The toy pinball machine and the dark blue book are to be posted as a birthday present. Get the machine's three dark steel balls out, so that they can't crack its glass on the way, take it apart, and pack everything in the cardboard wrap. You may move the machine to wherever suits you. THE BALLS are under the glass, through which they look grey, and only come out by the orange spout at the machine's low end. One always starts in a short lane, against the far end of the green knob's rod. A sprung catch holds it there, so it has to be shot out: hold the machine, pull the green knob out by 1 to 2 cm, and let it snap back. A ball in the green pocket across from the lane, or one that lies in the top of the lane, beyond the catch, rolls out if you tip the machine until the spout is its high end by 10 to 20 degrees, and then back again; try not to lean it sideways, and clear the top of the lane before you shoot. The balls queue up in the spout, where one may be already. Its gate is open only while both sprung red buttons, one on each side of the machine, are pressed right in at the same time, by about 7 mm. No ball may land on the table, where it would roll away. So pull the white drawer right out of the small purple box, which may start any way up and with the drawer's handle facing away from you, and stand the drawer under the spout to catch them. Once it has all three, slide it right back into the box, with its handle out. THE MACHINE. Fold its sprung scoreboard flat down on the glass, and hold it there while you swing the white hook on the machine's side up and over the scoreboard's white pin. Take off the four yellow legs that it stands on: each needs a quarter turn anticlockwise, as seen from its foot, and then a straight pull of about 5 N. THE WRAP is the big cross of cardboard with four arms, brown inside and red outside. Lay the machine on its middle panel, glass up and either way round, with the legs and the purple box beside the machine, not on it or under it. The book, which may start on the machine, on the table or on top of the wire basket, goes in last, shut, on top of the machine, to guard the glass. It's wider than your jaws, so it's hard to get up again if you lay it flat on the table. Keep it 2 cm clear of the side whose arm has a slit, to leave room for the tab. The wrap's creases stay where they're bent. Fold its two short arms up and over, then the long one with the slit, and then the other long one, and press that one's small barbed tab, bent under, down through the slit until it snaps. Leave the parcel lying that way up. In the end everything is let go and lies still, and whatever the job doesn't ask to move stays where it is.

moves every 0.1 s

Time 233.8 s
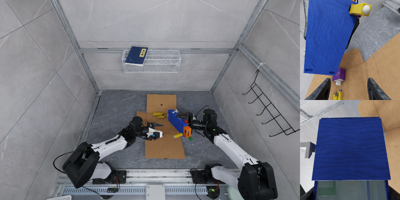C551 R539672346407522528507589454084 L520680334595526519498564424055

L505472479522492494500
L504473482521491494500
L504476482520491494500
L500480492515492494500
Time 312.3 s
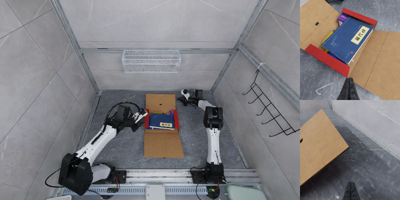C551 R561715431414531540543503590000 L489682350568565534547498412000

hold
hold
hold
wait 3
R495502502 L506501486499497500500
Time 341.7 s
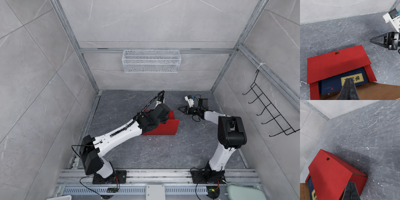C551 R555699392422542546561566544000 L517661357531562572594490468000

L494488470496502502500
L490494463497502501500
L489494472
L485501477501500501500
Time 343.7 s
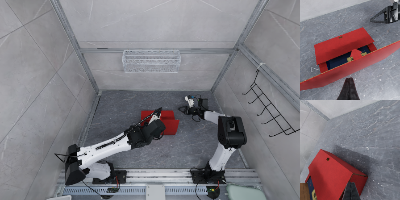C551 R555699392422542546561566544000 L509668339530563572592502460000

L501497500
L501497500
L501497500
L501498500
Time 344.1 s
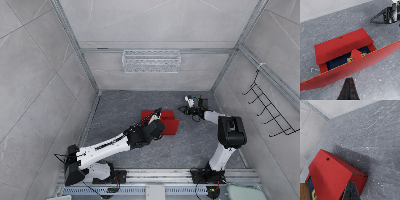C551 R555699392422542546561566544000 L509667339531562572591501459000

L502498500
hold
hold
L506507506
L511514513
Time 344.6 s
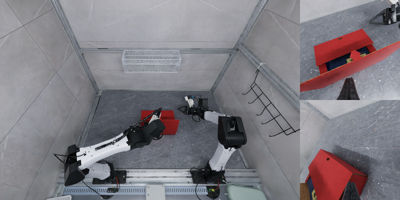C551 R555699392422542546561566544000 L509667340532561572591501459000

L513518521
L514519527498502501500
L512515531496504501500
L510509532495507501500
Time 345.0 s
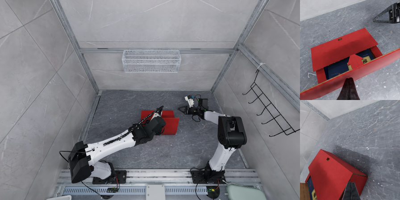C551 R555699392422542546561566544000 L511674347530564571591503459000

L509503535496508500500
L510500536497508499500
L510503535497509499500
L510507535496509499500
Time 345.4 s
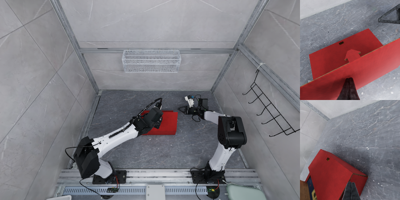C551 R555699392422542546561566544000 L510676356531568566590502456000

L510510534496509499500
L510513533496509500500
L510515531497510500500
L509518530497510500500
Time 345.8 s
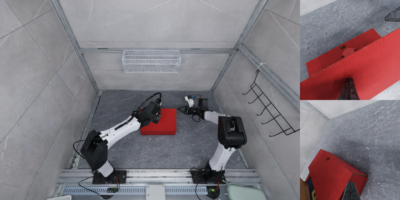C551 R555699392422542546561566544000 L510681366533573560587502451000

L509520528497510500500
L509523527496510500500
L509523524496509500500
L509522520497508500500
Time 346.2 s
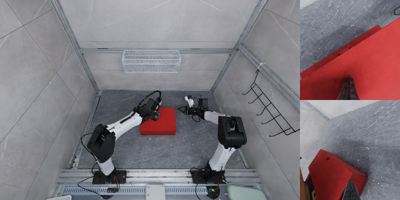C551 R555699392422542546561566544000 L510690373535577554583501444000

L508518517498507499500
L508511513499506499500
L507510511499505499500
L507510511499504499500
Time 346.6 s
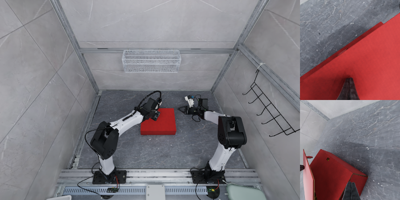C551 R555699392422542546561566544000 L511694376536578551581501441000

L506511510499504499500
L505513510498503499500
L505513510498503499500
L505513510498503499500
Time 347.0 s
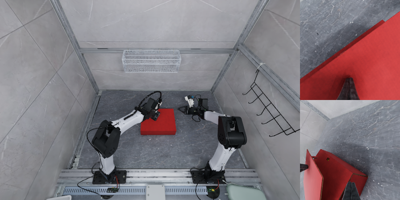C551 R555699392422542546561566544000 L511696377536579550580502440000

L504513509498503499500
L504510508498503498500
L504507507499502498500
L504506506
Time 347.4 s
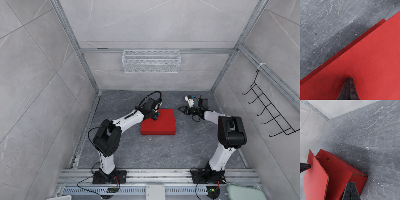C551 R555699392422542546561566544000 L511697378537579549579501439000

L503506506
L503506505
L503506505
L503507505
L503506505
L503506505
L503507505
L503506505
L503506505
L503507505
L503507505
L503506505
L503507505
L503506505
L503507505
L503506505
L503506505
L503507505
L503507505
L503506505
L503507504
L503507504
L503512506498502500500
L503517507497503500500
L503522507496504501500
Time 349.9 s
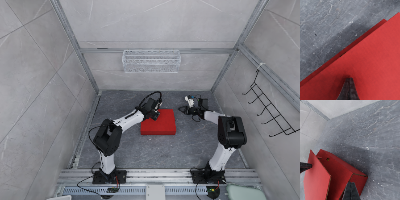C551 R555699392422542546561566544000 L512699378537579549578501438000

L502525507496505501500
L502525507496505501500
L502525506495505501500
L502526504495503501500
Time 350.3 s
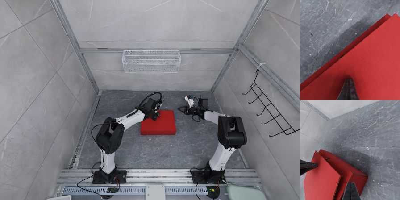C551 R555699392422542546561566544000 L512703380538580546576501435000

L501526503496502501500
L501525501496502500500
L500526500496502500500
L499529498495502501500
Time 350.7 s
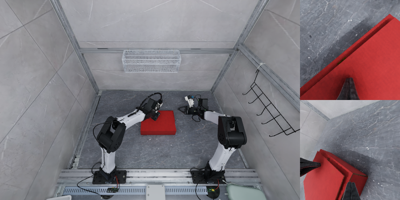C551 R555699392422542546561566544000 L513704381539579547576502435000

L498531497495502501500
L497530496494501502500
L497529495494501502500
L496529493493501502500
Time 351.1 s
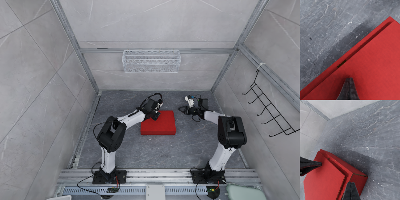C551 R555699392422542546561566544000 L513704382540578549576502435000

L495529493492501502500
L495529493492501503500
L495530492492501503500
L494516492492501503500
L493502492492501503500
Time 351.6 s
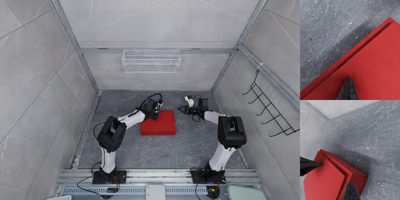C551 R555699392422542546561566544000 L513704382540578549576502435000

L488490492492501503500
L483478493492501503500
R506492497500500500540 L477468495495501501500
R511484494500500500540 L473460496497502499500
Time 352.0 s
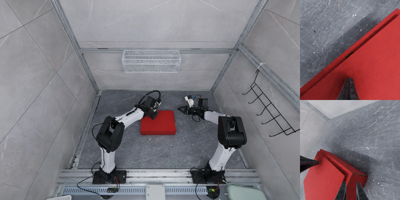C551 R555699391422542546561567543027 L507702381535583544577502436000

R515476491500500500540 L470457495499503497540
R517467490501499500540 L469459496499503497540
R516461489503498500540 L470463495499503497540
R515462489503498500528 L470466495499504497540
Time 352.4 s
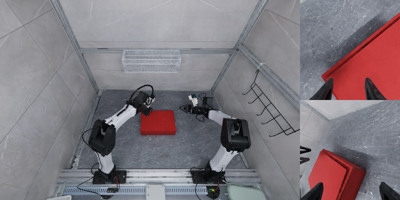C551 R561692390423543547562566542086 L496692382535582545578501437057

R509473490501498500512 L478471494499504497540
R504483492 L485475494499505497528
R499489494 L493479494499505497512
R499491495 L496481494499505497500
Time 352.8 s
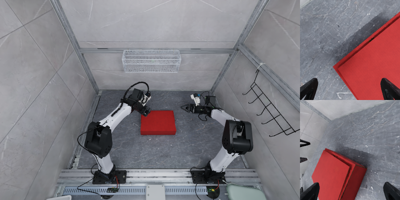C551 R563690388422544546562567541093 L490688381535583543577501436094

R499489497 L496482495500503497500
R500488498 L496480496501503496500
R500488498 L496479497501503496500
R500488498503499501500 L496479498501503496500
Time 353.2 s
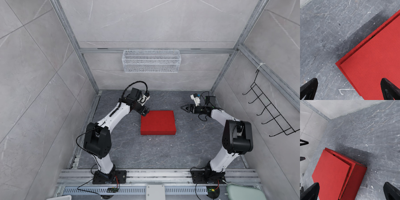C551 R563690387422544545562567541093 L488686381535583543576501436094

R500488499503499501500 L498482498501502496500
R500488499503499501500 L501484497501502496500
R500488499503499501500 L503485497501502496500
R500488499503499500500 L503486497501503496500
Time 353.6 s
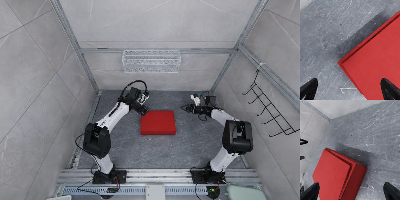C551 R562690387422544545561567541093 L487685381535583543577501436094

R500488499503499500500 L503487497500503496500
R500488499503499500500 L503486497501502496500
R500488499 L503486498501502496500
R500488499 L503486498501502496500
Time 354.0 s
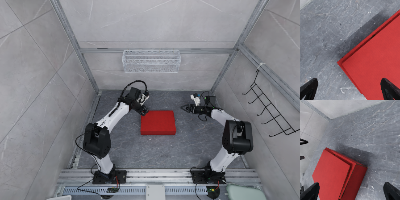C551 R562690387422544545561567542093 L487685381535583543576501435094

R500489499 L503486498501502496500
R500490500 L503486498501502496500
R500494500 L503486498501502496500
R501498500 L503486498501502496500
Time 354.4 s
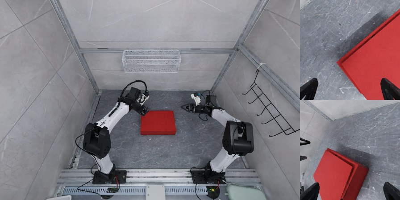C551 R562687387422543545561566544093 L487685381536583542576500435094

L502487499501502496500
L501490500501501497500
L501496499
hold
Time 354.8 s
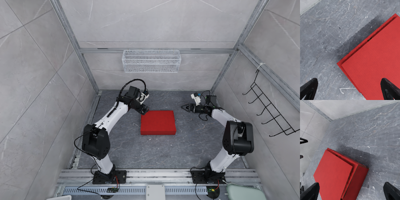C551 R562687387422543545561566544093 L487682381539582543575499434094

hold
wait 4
L513509501499500500460
L526516502499500500460
L535524504500500500460
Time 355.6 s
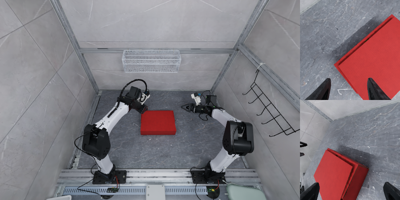C551 R563687387422542545561566544093 L491682380540581542574498433050

L541531508500499501460
L539538511499497502460
L536540513499495502475
L536537514500495501493
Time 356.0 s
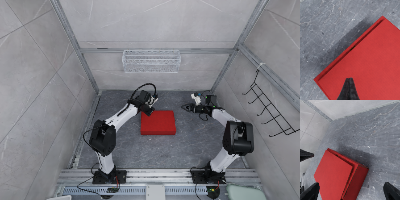C551 R563687387422542545561566544093 L504690379540582540572498431000

L537533515501495501500
L529531515502495500500
L522530515503495500500
L511529513503495500500
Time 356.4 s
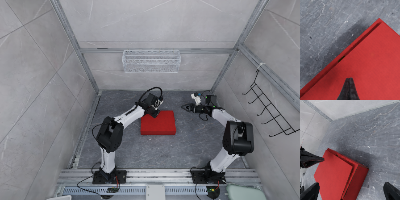C551 R563687387422542545561566544093 L513697380540582541573498432000

L504531511502496501500
L501535507500496502500
L500538505499497502500
L500533504499497502500
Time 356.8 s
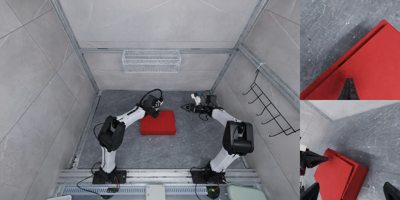C551 R563687387422542545561566544093 L514701382541581543574498433000

L500530503499497502500
L500528504499497502500
L500528503499498502500
L499531502499498503500
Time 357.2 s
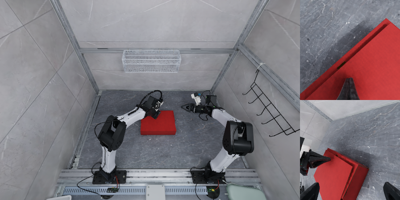C551 R563687387422542545561566544093 L514703382541580543574498433000

L498533501498498503500
L498532501498498503500
L499529502498498503500
L498528501498498503500
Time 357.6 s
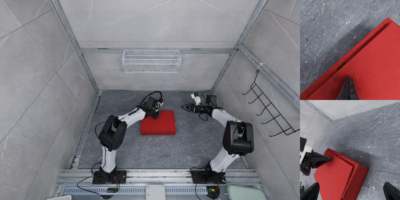C551 R563687387422542545561566544093 L514704383542580544574499433000

L497528500497498503500
L497528499497498504500
L496528498497498504500
L496528498497498504500
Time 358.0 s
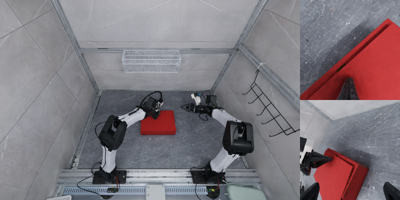C551 R563687387422542545561566544093 L514704383542579545574499433000

L496529498497498504500
L496529498496498504500
L496529498496498504500
L496529498496498504500
L496529498496498504500
L496529497496498504500
L496529498496498504500
L496529498496498504500
L496528498496498504500
L496529498496498504500
L496528498496498504500
L496529498496498504500
L496529498496498504500
L496529498496498504500
L496529497496498504500
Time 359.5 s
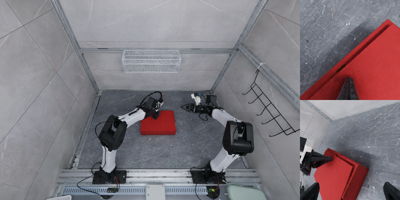C551 R563687387422542545561566544093 L515704383542579545574499433000

L496529497496498504500
L495528497496498505500
L495528496495498505500
L494528496495498505500
L493531494494498506500
L492533493493498506500
L491536492493498507500
L491536491493498507500
L490538490492498508500
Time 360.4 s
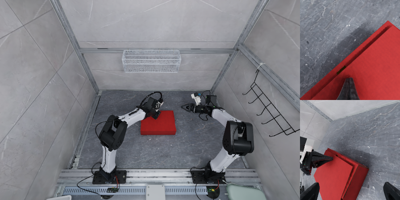C551 R563687387422542545561566544093 L515704384543578546574499433000

L489541489491498508500
L488544487490498509500
L488544487490498509500
L487546486489498509500
L486549484488498510500
L485551483487498511500
L485551483487498511500
L484553482487498511500
L483554480486498512500
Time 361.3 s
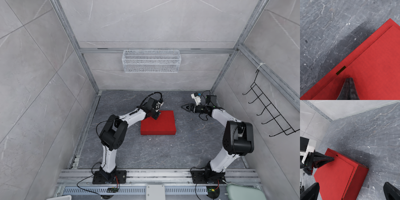C551 R563687387422542545561566544093 L515706384542578545574499433000

L482553479486498512500
L482553478486498512500
L481556477485498513500
L480558475484498513500
L479561474483498514500
L478561474483498514500
L477563472482498514500
L477563472482498514500
L477563472482498514500
L477563472482498514500
L477563472482498514500
L477563472482498514500
L477563472483498515500
L477563472483498515500
L477563472482498514500
L477563472482498514500
L477563472482498514500
L477563472482498514500
L477563472483498514500
L477563472483498515500
L500500500500500500500
hold
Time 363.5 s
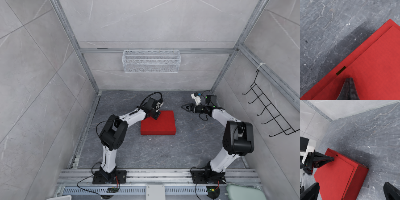C551 R563687387422542545561566544093 L515706384542578546574499433000

L499503499
L499503499
L497488499
L495474499
L485463498
L478454497
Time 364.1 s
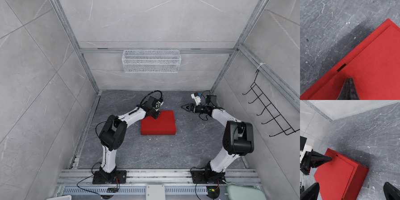C551 R563687387422542545561566544093 L513702383541580543574498433000

L467452497502500499540
L463455497503500499540
L462461496502501500540
L463467493501502500540
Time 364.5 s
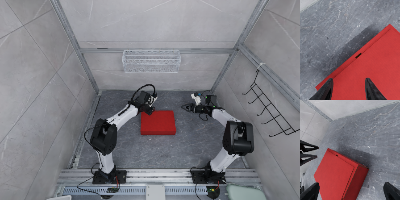C551 R563687387422542545561566544093 L503691384541578546576499435048

L463471491500503501540
L463471490499503501528
L476479491500503501512
L489484493500503500500
